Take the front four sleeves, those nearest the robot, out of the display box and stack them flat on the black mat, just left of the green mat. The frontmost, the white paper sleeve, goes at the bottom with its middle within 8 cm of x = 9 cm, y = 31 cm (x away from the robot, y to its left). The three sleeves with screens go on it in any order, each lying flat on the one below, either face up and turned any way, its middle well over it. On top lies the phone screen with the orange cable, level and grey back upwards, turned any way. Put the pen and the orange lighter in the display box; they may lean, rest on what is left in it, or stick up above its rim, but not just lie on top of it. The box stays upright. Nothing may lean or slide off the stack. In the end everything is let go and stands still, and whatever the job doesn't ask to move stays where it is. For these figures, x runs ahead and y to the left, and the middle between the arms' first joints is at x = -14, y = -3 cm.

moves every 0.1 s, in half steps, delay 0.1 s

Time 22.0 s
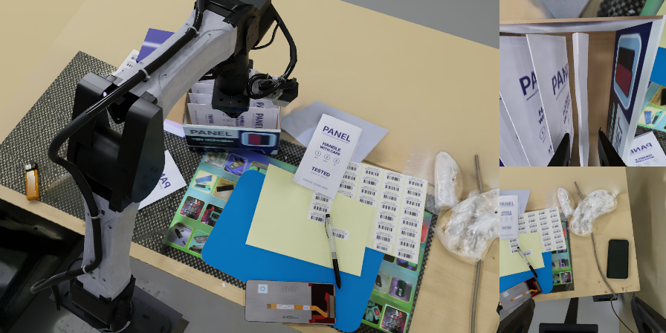C566 R584622264523588542588500452092 L493677357500600502492502400024

L499510498
L499508498
L499506498
L500506500
L499506498
L500504500
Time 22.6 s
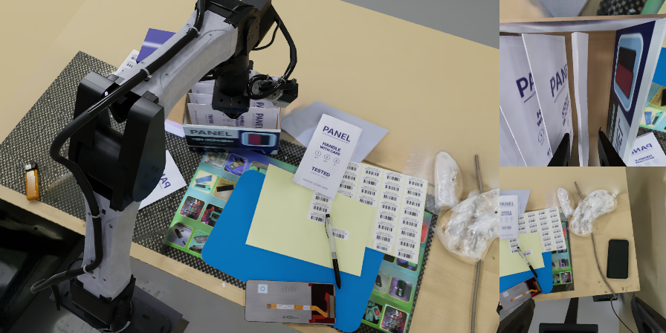C566 R584622264523588542588500452092 L493677357500600501492501400024

L500502500
hold
L500500500500500500477
L500500500500500500477
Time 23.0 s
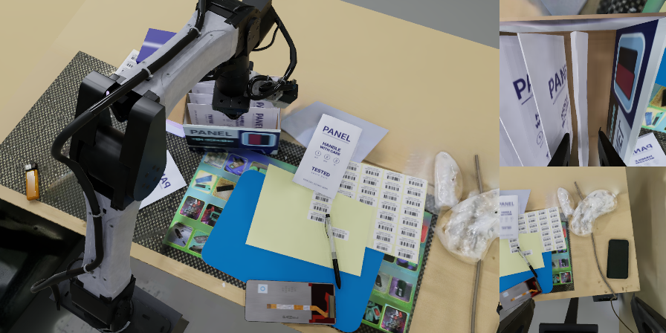C566 R584622264523588542588500452092 L493678357500600501492501400009

L500500500500500500493
L500500500500500500493
L500500500500500500492
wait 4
L500492500
L500484500502500499492
L499460498507500495492
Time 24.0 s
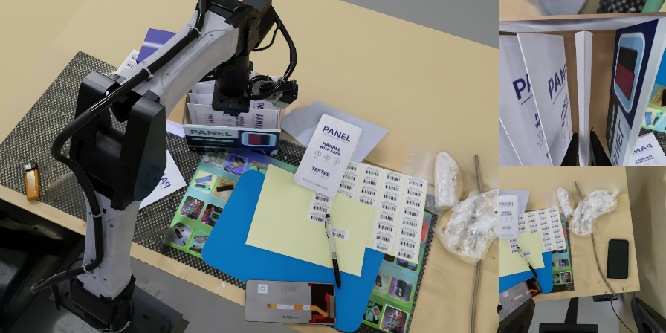C566 R584622264523588542588500452092 L493678357499600500492500400009

L499438498512500493492
L498408496518500490492
L498378496524502485492
L498354496530500483492
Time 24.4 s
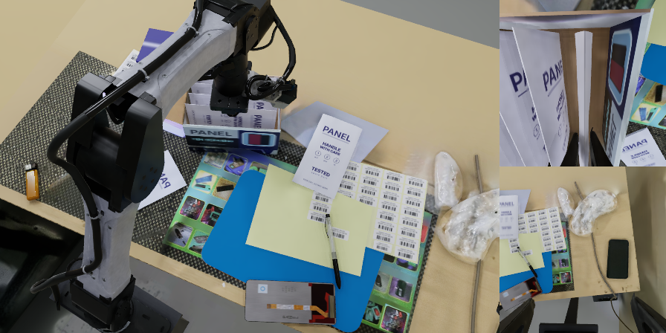C566 R584622264523588542588500452092 L492673355500600502492502400009

L498344496532500479492
L495350485537500480492
L492360473538500481492
L476392449538496488492
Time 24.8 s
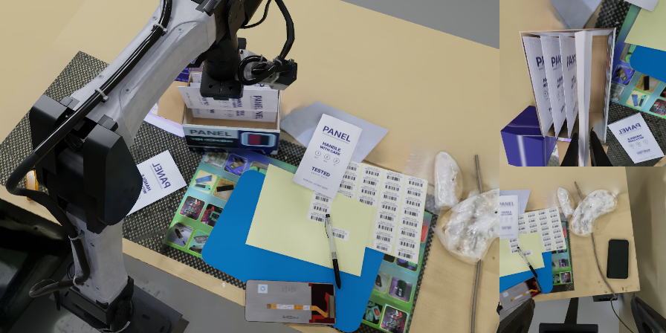C566 R584622264523588542588500452092 L491652354509598517493518402009

L462430434535490496492
L461462436529488501492
L448480446526482504492
L435494452527478506492
